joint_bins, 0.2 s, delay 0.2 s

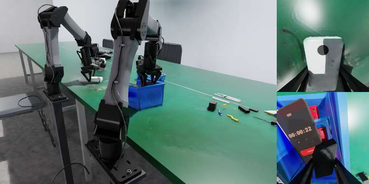R joints 34 119 104 -69 -4 -45, 339 -57 90, 1 11 -99, 98 -18 -1, 49. L joints 26 94 55 -47 7 67, 254 421 24, 9 -8 -99, -65 -76 0, 68. Camera -200 -702 361, 56 75 -35, 80 -60 0

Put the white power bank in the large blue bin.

125 121 135 115 129 125 246 114 121 135 112 127 125 74
